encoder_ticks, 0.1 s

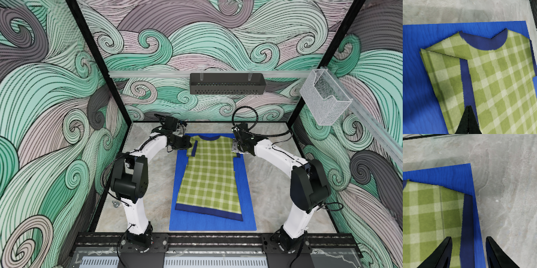R joints 27 104 80 -34 18 29, 428 -148 147, 59 -6 -81, -13 -99 -1, 41. L joints -13 108 83 -34 29 -10, 433 120 146, 33 -57 -75, -29 -82 49, 0. Camera -135 57 899, 65 0 -76, 0 -100 0
2351,3230,2953,1657,2255,2376,41,1901,3281,2993,1663,2374,1939,0

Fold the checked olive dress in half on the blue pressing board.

2349,3244,2923,1687,2247,2365,41,1901,3301,2982,1688,2374,1939,0
